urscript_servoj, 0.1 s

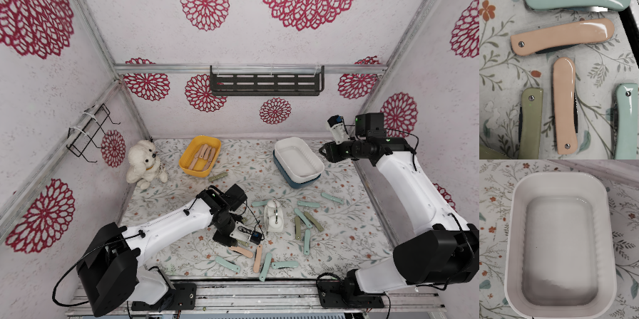R joints 0 90 90 -47 -15 -15, 423 -263 272, 65 25 -71, 35 -94 0, 35. L joints -46 85 61 -56 18 68, 156 70 98, -13 -30 -95, -91 42 -1, 32. Camera -58 64 792, 64 -1 -77, -1 -100 1
servoj([-0.0023, 1.5754, 1.5729, -0.8198, -0.2678, -0.2655]) # right
rq_move(159) # right
servoj([-0.8056, 1.4922, 1.0624, -0.9744, 0.3068, 1.1874]) # left
rq_move(166) # left

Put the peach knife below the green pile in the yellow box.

rq_move(158) # right
servoj([-0.8103, 1.4778, 1.0589, -1.0007, 0.3283, 1.1992]) # left
rq_move(169) # left
